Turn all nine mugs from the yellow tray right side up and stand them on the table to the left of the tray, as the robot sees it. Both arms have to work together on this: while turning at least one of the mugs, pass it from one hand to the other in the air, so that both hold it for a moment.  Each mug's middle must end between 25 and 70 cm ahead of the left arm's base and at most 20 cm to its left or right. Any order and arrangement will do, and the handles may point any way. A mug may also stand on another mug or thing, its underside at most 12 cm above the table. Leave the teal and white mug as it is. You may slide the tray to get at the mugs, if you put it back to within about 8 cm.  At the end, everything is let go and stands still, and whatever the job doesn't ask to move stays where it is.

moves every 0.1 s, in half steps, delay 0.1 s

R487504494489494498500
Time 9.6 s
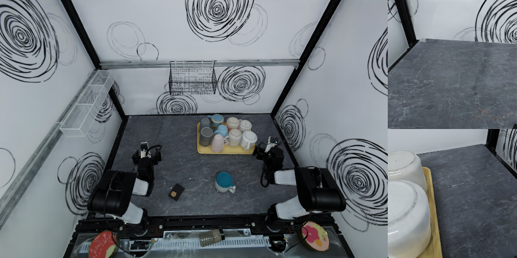C550 R602694383516535592598506481095 L433689372473518595596507526094

R474508488477488496500
R450468493472478493500
R427420503476468492500
R416390509478464491500
R417398501475464490500
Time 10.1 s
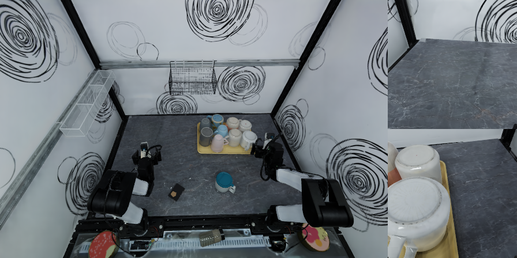C550 R594686383507543590600503491095 L433689372473518595596507526094

R414428493466462489500
R409442491464460488500
R405466490466458489500
R405488492468458488500
R428514488471468489500
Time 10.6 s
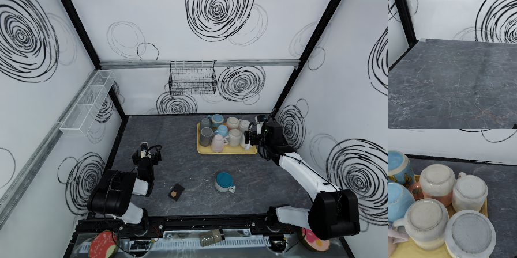C550 R574666387486554583598498518095 L433689372473518595596507526094

R426518491470468488500
R421504495472464489500
R431494498480468492500
R427494497478466493500
R423500492476464492500
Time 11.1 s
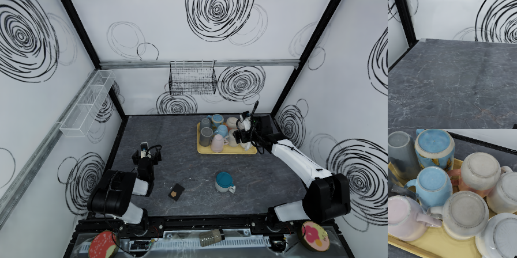C550 R561668388475567569593497537095 L433689372473518595596507526094

R430498494478468493500
R425498493478466491500
R424498491475466490500
R434496494480470492500
R430500494480470492500
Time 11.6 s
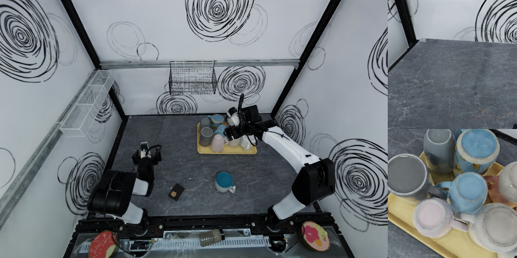C550 R545666391465576555583498555095 L433689372473518595596507526094

R435504492478472493500
R437500497481474494500
R448512498485480495500
R463520497487484494500
R470520498490488495500
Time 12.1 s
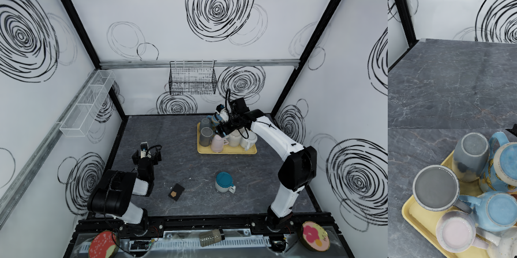C550 R534667393462581544576501565095 L433689372473518595596507526094

R473516501493490498500
R477510500496492499500
R478508499496494499500
R481508501498494501500
R483510500
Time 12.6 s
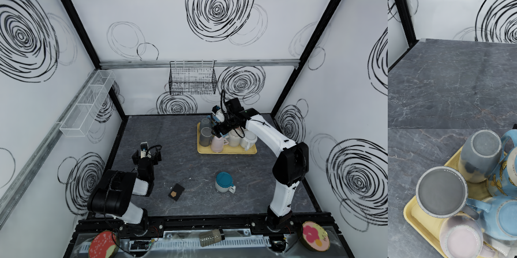C550 R531670394461583540574502567095 L433689372473518595596507526094

R485514499
R484514502
R485514499
R489514498
R490510495
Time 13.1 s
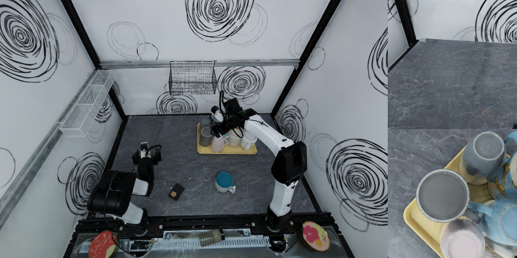C550 R530671395461583541574501568095 L433689372473518595596507526094

R490510495
R492512495
R492512495
R492510495
R494508496
R497506497
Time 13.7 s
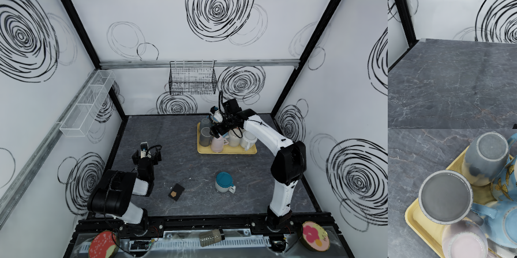C550 R529672395460583540573502568095 L433689372473518595596507526094

hold
hold
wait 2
R493508511
R484516521503500501500
R470538530
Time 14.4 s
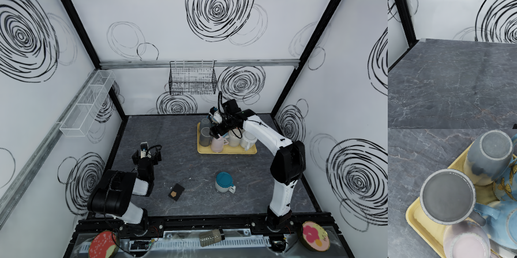C550 R529674395460583539573503569095 L433689372473518595596507526094

R461550538
R464542536
R466546536503502501500
R471542536
R474534535504504501500
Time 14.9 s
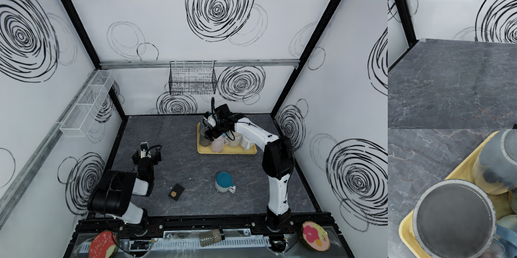C550 R522687399460584536570503571095 L433689372473518595596507526094

R476522534505504502500
R481508535508504504500
R483500534508506504500
R486500531508506504500
R488496526507506502500
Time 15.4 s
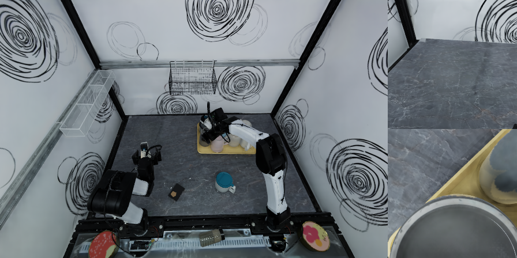C550 R518696402460585534570504572095 L433689372473518595596507526094

R489494523505506502500
R491494522504506501500
R491496522504506501500
R492500520504506501500
R494498519504506501500
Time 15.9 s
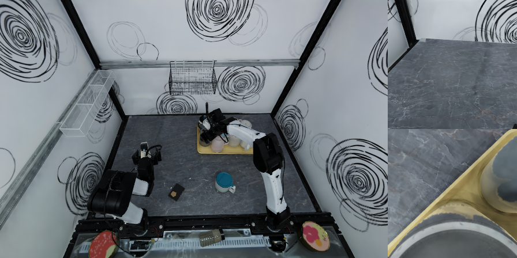C550 R517698404460585535570503572095 L433689372473518595596507526094

R495496517503506501500
R497494514503506501500
R496492512503506501500
R497490510503506501500
R498490511503506501500
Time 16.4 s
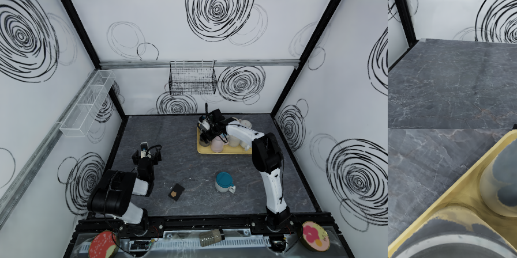C550 R516699405460584535570503572095 L433689372473518595596507526094

R498490511
R500490511
R499490509
R501490508
R500492506
R501496504
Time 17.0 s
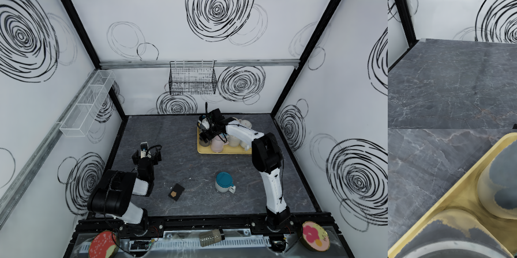C550 R516698406460584537571503570095 L433689372473518595596507526094

hold
hold
hold
R502502499497500499460
R502502499498500501460
R499502498498498501460
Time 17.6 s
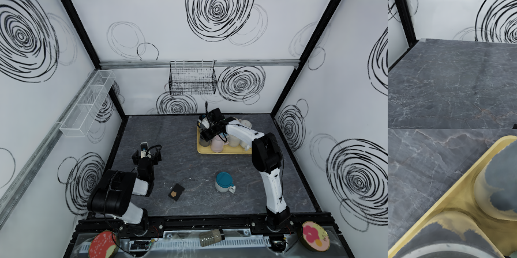C550 R516698406461584538572502570078 L433689372473518595596507526094

R499502496498498501460
R499502496498498501460
R502500493497498499490 L504508499497502497500
R502500489495500498490 L508516499493504492500
R498482484490500495490 L525514497488514479500
R496464476487500494490 L537510497486520467500
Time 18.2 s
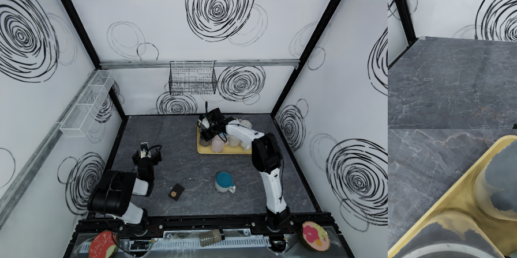C550 R516698406461585536572503570079 L434691371475521594597505525094

R485436478490500495490 L546490498487524458460
R478410476492502496490 L551484499486526456460
R479418478 L539490501487520464469
R475418484498502505490 L536492500486520467489
R476422492499504509490 L533492498484520468495
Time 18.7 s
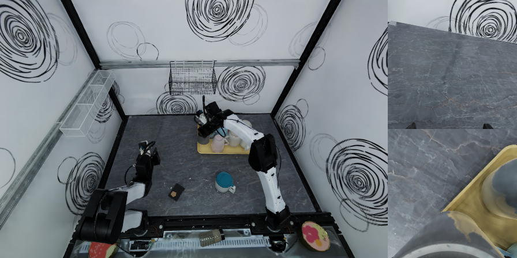C550 R512687404463587532571505570079 L441688370493530595598484512044

R471414502501504515490 L534478500488520466500
R463402505502504529490 L537466501491520465500
R458394502502504542490 L539466501491522465500
R468398495497506550490 L542466499490524461500
R479392495495508557490 L544460499489524457500
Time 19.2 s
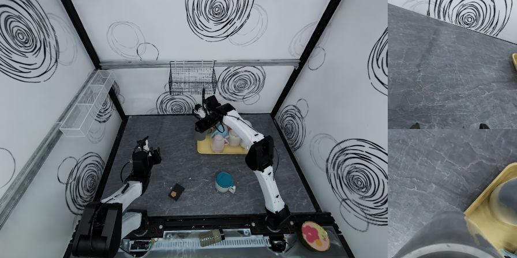C550 R507678404455584531573514567079 L446685370508535593594467505044

R488378491497510563490 L548452497489528453500
R501356491499514568490 L549448495488528451500
R497350499510510556490 L538460494491522463500
R487356505518504544490 L530472495496516476500
R482360504520502548490 L530468495495516474500
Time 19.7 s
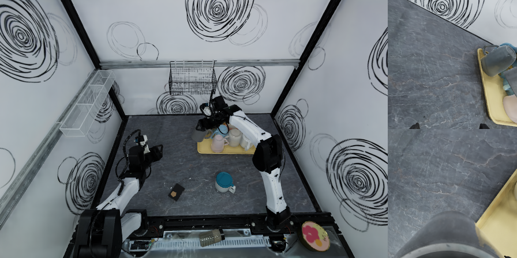C550 R508674402440576525573539556079 L452679369528537588583445497044

R489366498515504554490 L533456497495520468500
R496368489511506564490 L538442499493524458500
R502358489511508571490 L542436499494526453500
R505356490512508574490 L548436497492530450500
R502358489513508576490 L549440495490532448500
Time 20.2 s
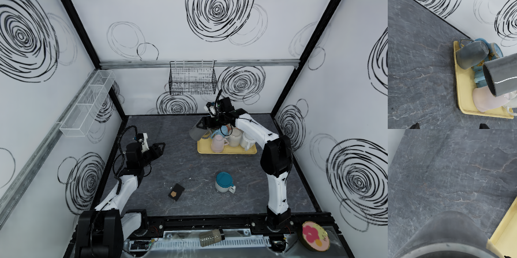C550 R510669399425561527565562544079 L458673369547533582567426492044

R500360483513506576490 L547436495492532450500
R503360480513506576490 L547428495494532449500
R506358476513504576490 L548420497499532449500
R510352475515504575490 L547412500503532450500
R506354481522502560490 L532424501506524464500
